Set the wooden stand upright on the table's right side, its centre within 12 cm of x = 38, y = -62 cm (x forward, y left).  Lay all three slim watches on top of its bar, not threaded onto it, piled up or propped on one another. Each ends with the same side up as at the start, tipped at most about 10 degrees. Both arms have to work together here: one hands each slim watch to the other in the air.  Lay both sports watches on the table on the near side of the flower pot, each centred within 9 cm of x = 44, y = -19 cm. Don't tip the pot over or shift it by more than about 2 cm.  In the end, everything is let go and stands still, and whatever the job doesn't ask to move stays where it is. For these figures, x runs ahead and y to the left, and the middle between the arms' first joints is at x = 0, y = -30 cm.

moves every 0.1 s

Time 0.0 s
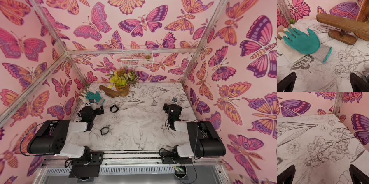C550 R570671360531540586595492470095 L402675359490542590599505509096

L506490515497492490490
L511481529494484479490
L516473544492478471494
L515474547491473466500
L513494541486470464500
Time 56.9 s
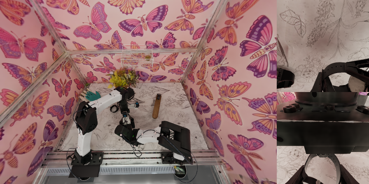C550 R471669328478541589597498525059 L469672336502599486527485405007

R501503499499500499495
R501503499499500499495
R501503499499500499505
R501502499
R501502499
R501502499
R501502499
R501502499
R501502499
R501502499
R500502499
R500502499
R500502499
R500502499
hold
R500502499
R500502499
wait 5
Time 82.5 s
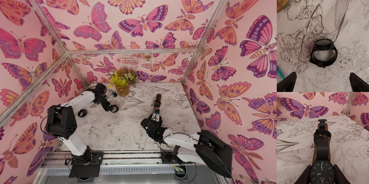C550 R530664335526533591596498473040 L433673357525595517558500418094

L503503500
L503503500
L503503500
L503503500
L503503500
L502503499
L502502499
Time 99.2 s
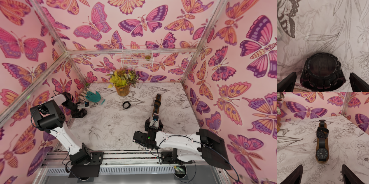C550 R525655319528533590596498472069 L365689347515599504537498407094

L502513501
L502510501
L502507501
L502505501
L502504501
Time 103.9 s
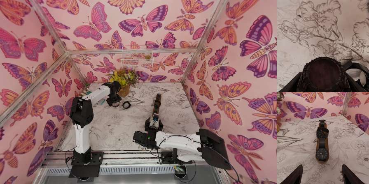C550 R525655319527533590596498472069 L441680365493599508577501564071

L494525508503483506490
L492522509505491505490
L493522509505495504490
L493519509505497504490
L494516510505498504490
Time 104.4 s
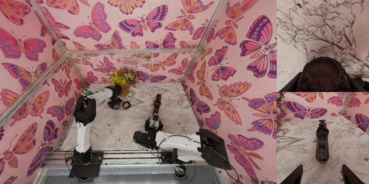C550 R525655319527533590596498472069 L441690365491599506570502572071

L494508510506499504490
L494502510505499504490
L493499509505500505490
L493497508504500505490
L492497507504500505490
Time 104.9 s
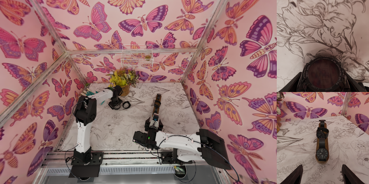C550 R525655319527533590596498472069 L441692366491599508569501572071

L492497506503500505490
L492497506503500505490
L492497506503500505490
L492497506503500505490
L492497506503500505490
L493497506503500504490
L495498505503500503490
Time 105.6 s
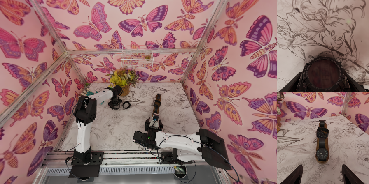C550 R525655319527533590596498472069 L440692367488599509569502572071

L497498504
L498498503
L499499501
hold
hold
hold
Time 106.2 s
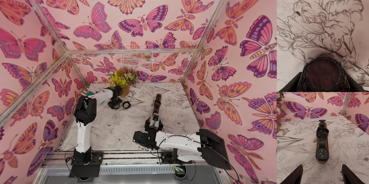C550 R525655319527533590596498472069 L439692367487599510569502572071

L499499500500500500525
L499499500500500500525
L500498500500500500522
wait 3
L499484499
L499469498
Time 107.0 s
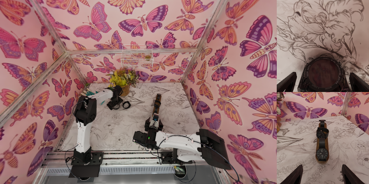C550 R525655319527533590596498472069 L439692367487599509569502572094

L499455496
L499443497
L494437490
L490438483
L478449468
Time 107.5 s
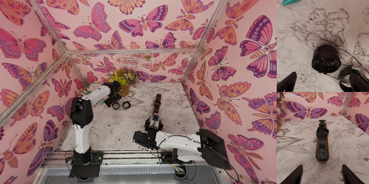C550 R525655319527533590596498472069 L438675365487599511569501572094

L469459458
L462469449
L458474449
L472482467
L486488484
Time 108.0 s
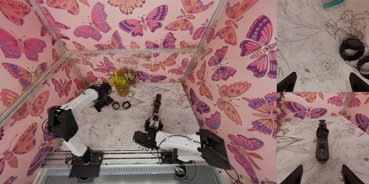C550 R525655319527533590596498472069 L426664348487599510568501574094

L496495496
L498498498
L499498498
L499498498
L499498498
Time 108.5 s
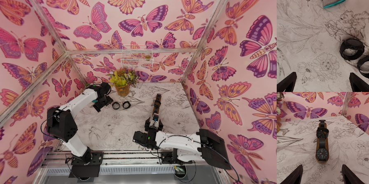C550 R525655319527533590596498472069 L426664348487599511568501573094

L499498498
L499499498
L499498498
L499498498
L499498499
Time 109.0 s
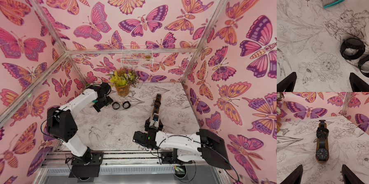C550 R525655319527533590596498472069 L425664348487599510569502572094

L499498499
L499498499
L499498499
L499498499
L499498499
L499498499
L500498499
L500499499
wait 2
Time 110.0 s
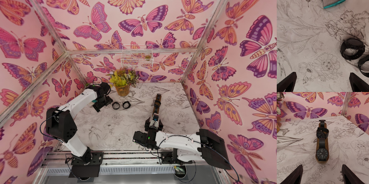C550 R525655319527533590596498472069 L425664348487599511569501572094

hold
hold
hold
hold
hold
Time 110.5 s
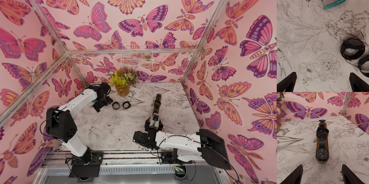C550 R525655319527533590596498472069 L425664348487599511569501572094

hold
hold
hold
hold
hold
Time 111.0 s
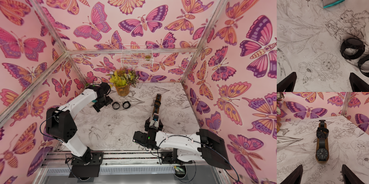C550 R525655319527533590596498472069 L425664348487599511569501572094

done
